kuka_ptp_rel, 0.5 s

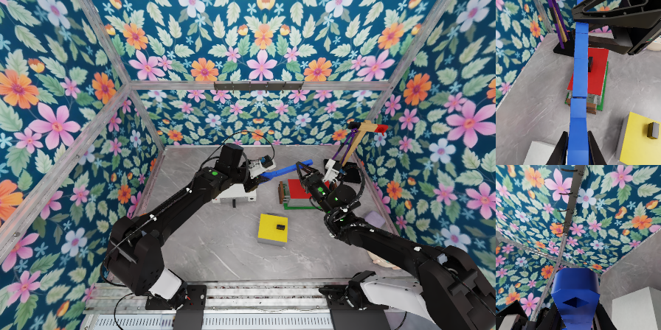R joints 24 74 30 53 -4 70, 370 -127 288, 88 47 12, 27 -26 -93, 26. L joints -31 92 76 -19 33 34, 351 -4 249, 31 -81 -51, -95 -25 -18, 19. Camera -44 63 804, 63 0 -77, 0 -100 0

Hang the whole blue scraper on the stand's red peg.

R: PTP_REL {A1 -0.03, A2 0.17, A3 -0.10, A4 0.22, A5 -0.10, A6 0.01}
R: GRIP(0.0)
L: PTP_REL {A1 0.39, A2 -0.26, A3 0.19, A4 -0.92, A5 0.45, A6 0.04}
L: GRIP(44.6)
